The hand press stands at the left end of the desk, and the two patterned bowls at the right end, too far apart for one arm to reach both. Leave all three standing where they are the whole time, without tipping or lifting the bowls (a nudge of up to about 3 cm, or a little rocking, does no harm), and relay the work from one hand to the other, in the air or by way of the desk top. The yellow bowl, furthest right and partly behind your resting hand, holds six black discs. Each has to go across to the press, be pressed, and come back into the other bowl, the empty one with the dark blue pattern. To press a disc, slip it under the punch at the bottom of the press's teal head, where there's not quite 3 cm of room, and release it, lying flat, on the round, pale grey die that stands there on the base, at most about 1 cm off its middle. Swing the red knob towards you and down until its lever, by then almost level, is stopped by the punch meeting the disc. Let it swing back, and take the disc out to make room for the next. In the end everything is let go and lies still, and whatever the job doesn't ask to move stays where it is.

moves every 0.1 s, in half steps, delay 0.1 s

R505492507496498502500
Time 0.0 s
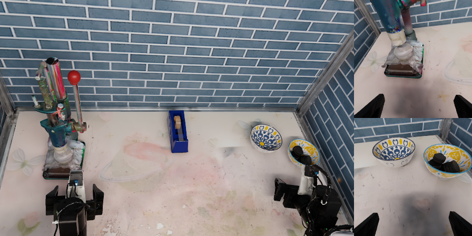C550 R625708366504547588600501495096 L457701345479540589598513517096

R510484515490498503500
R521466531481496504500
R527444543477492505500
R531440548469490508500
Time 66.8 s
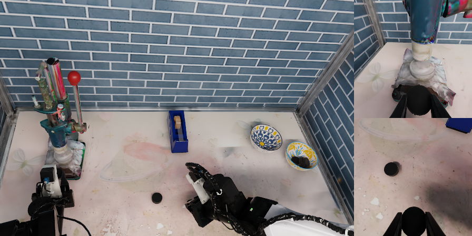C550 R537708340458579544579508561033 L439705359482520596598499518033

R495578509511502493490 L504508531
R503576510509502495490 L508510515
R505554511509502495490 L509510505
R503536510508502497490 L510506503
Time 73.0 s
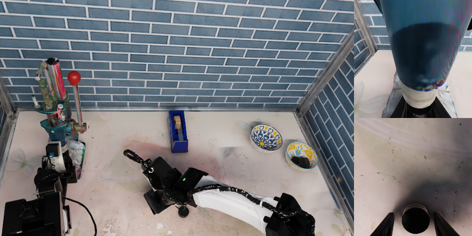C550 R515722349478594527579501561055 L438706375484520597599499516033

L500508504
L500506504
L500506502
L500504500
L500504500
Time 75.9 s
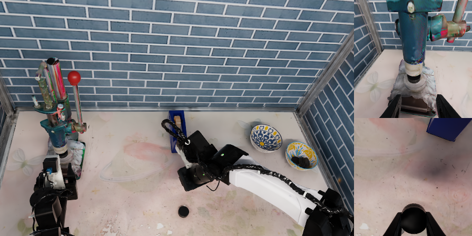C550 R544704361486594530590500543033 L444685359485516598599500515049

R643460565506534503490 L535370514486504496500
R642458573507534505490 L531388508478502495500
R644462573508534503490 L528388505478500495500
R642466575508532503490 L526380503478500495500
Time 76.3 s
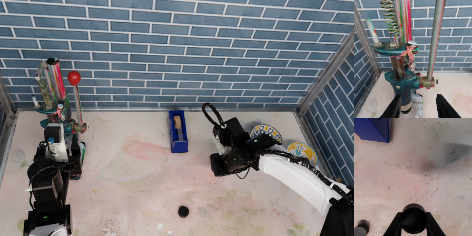C550 R568702373493594532597500522033 L451659364490515598599500511049

R638474577508530503490 L525376507480500496500
R636476580508530503490 L525376509482500496500
R631480588510528503490 L517408530484500496505
R628490592508528503490 L506444553484498496505
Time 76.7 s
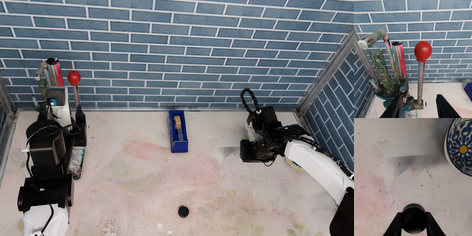C550 R593699387499593536600500503033 L455632369492514599600501508051

R617506580502526502490 L495500580480496496500
R605512569500522502490 L489528591478496495500
R575508549498516502490 L492524572484496496500
R551502532498510502490 L492504551492496497500
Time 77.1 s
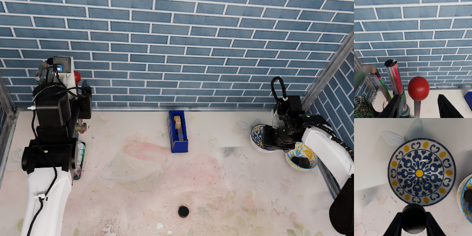C550 R613701399505592538599500487033 L455634385492522597600500508054

R522498515 L496488520
R507498505 L496480504
L497484494
L497486492
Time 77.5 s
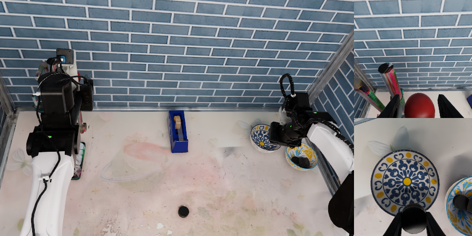C550 R616700401506593537599500484033 L455634388492523597600500508054

L497486494
R498502502 L497486494
L497486494
L499488494
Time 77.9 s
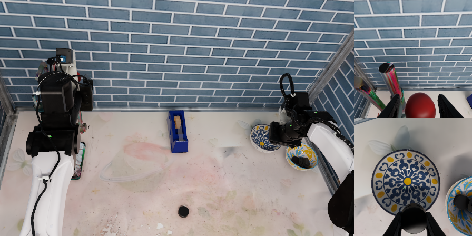C550 R616701401505593537599501485033 L454633388491524597600500509054

L499490494
L501488494
L500488496
L500488496
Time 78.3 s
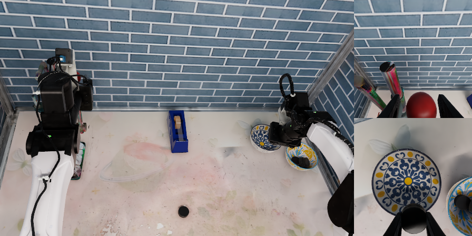C550 R616701401505593537599501485033 L454634388491525596600499510054

L500488496
L500490496
L500490496
L500490496
L500492496
L500496498
hold
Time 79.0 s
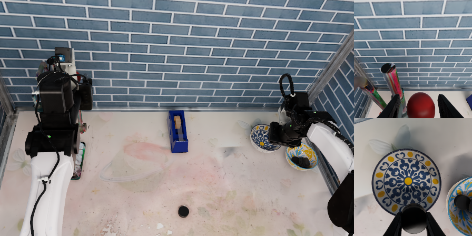C550 R616701401505593537599501485033 L454632387491523597600499510054

hold
hold
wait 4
L500502502500500500466
L500502502500500500466
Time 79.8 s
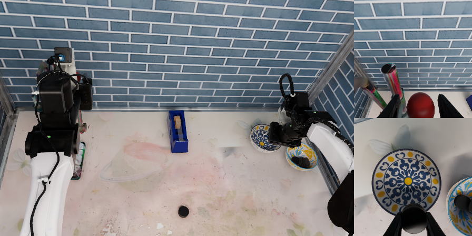C550 R616701401505593537599501485033 L454632387491523597600499510038

L500502502500500500483
L498502502500500500489
L498502502500500500489
L500502502500500500489
R496504516504500498490 L500502496
R494510532508498499490 L501504492
R491524555516494498490 L502506484
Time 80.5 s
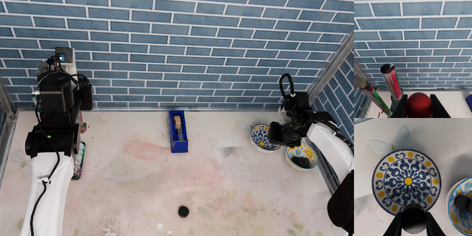C550 R616701402505593538599501485033 L455632387491523597600499509032

R489536573521492496490 L503506478498500500490
R490552565518494498490 L503508474
R494560554514496498490 L504510468492500499490
R496552538512496499490 L505514454490502499490
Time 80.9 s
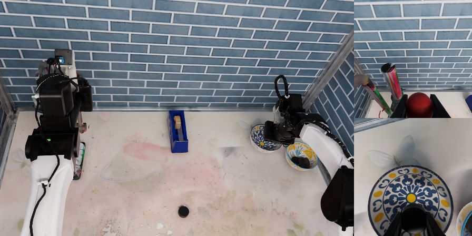C550 R615709411504590543599501488033 L455632386491522597600499509032

R496546530508498499490 L507520444488502499490
R499542522 L508526430486502498490
R500542520 L511532425484504498490
R500526516 L512544419482504498490
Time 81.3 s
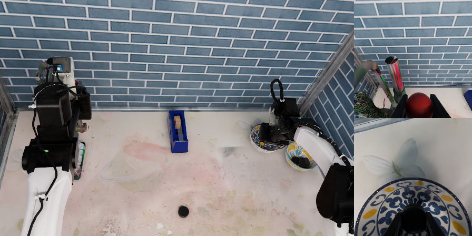C550 R615716414504589545599501488033 L455633378491523597600500510032

R500508514 L512554415480504498490
R500494514506498499514 L513566409478506497490
R498490514508498499512 L513576405476506497490
R499492512506500501508 L513592405472508497490
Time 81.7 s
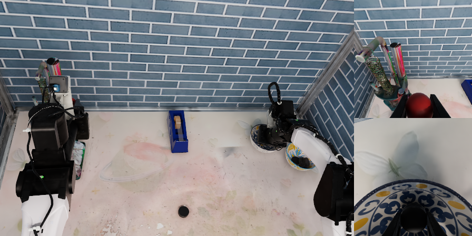C550 R615718414504589545599501489044 L456637365491526596600500509032

R499494508 L513606405470508496490
R500478496 L513620407468508496490
R498460486 L513634407466508494490
R498428482 L513648411464508494490
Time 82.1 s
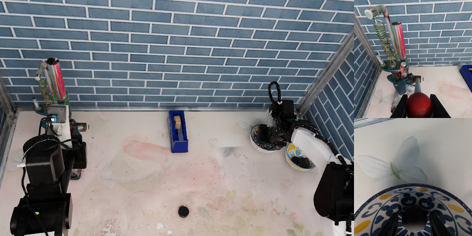C550 R615718415504589546599501489044 L457647351492531595600501508032

R499394478 L512658413464508494490
R499380478 L512672417462508494490
R498378484 L512684419461508491490
R498412482 L510690429461508491490
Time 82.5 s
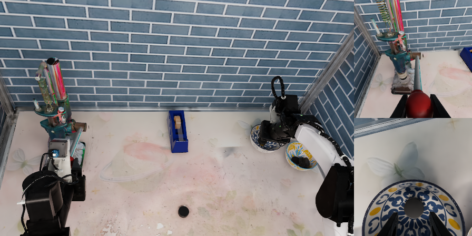C550 R615707415504588547599501489044 L458664340494538592600503506032

R498448480 L510692433461508491490
R499474478 L508678434455506491490
R498480480 L508674428447504490490
R498476486 L510684417433502488490
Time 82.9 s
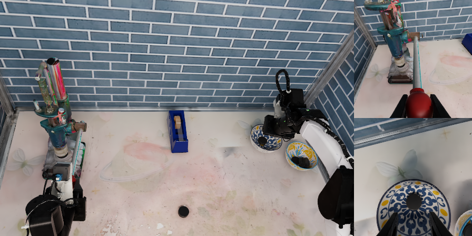C550 R615703414504589546599501489044 L458675337495537593600503504032

R497476488 L511704407423502489490
R497474490 L511702407421502489490
R497476494 L511698407421502489490
R498484496 L513694407421504487490
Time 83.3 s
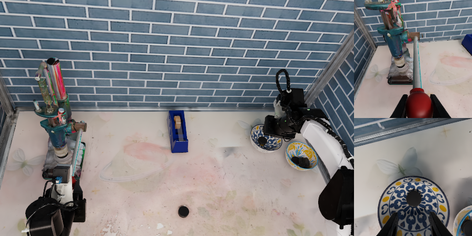C550 R614701412504589546599501489044 L458676337495536593600503504032

R500496498 L513692407421504487490
R502508498 L513692407421502487490
R502512498 L515690407423502489490
R502510498 L515690407423502489490
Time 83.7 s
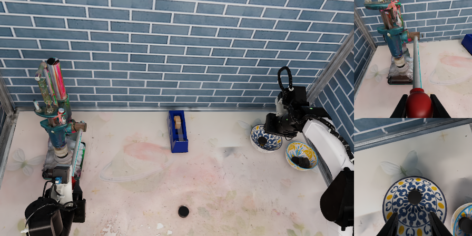C550 R614699412504588547599502489044 L458676337496536593600503504032

R502510500 L513692407421502489490
R502512500 L513692407421502487490
R502510500 L513692407421502487490
R502510500 L513692407421502489490
R502510500 L515692407421502489490
R502510500 L515692407421502487490
R500500500 L500500500500500500490
hold
L500512498
R500498504 L500516498494500499490
R499496506 L500518498492500499490
R499498506 L498520496492500499490
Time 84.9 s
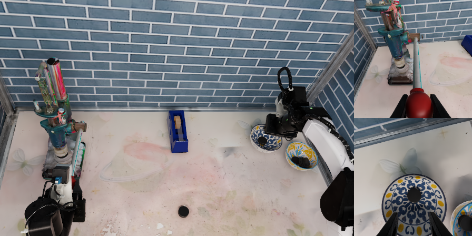C550 R614698412504589546599501489044 L458675337495535594600503504032

R499502506 L498520496492500499490
R500506502 L500520496492500499490
R500508502 L500520496492500499490
R500506500 L500520496492500499490
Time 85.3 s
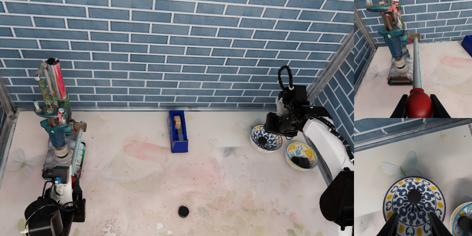C550 R614698412504588547599501489044 L458675337495535594600503504032

L500518496492500499490
L500518498492500499490
L500518498492500499523
L500518496492500499523
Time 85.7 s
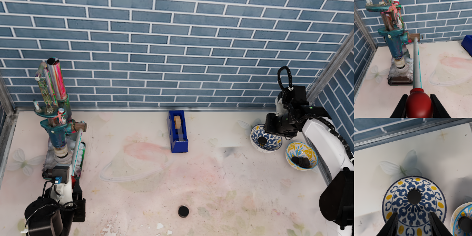C550 R614699412504589546599501489044 L458676337495536593600503504038

L500516498494500499516
hold
L500488502506500501500
L500488502506500501500
